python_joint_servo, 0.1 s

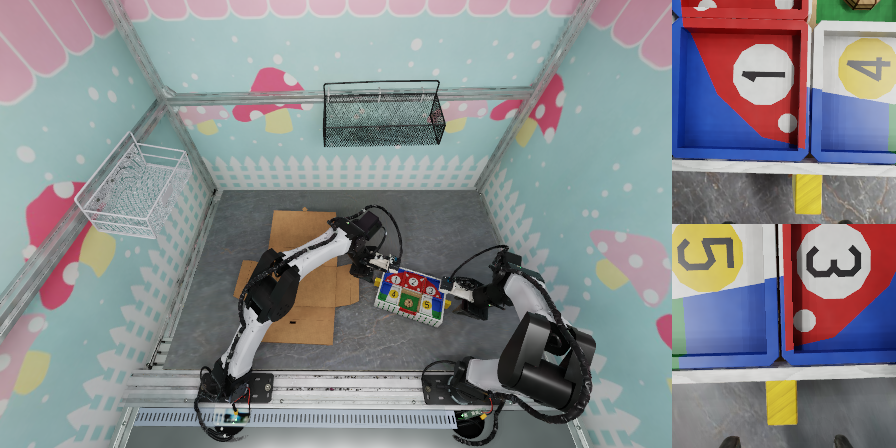R joints -25 80 46 -56 -21 -95, 219 -338 53, 14 33 -93, 94 -35 2, 43. L joints -44 131 111 -57 22 63, 315 -85 62, -11 -43 -90, -95 32 -4, 45. Camera -89 23 881, 59 1 -80, 1 -100 -1
right.servo_j([-0.429, 1.403, 0.811, -0.980, -0.374, -1.650])
right.gripper.move(0.043)
left.servo_j([-0.769, 2.278, 1.939, -0.988, 0.388, 1.092])
left.gripper.move(0.045)

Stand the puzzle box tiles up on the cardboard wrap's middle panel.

right.servo_j([-0.407, 1.441, 0.790, -0.920, -0.437, -1.626])
right.gripper.move(0.044)
left.servo_j([-0.786, 2.296, 1.904, -0.957, 0.378, 1.085])
left.gripper.move(0.044)
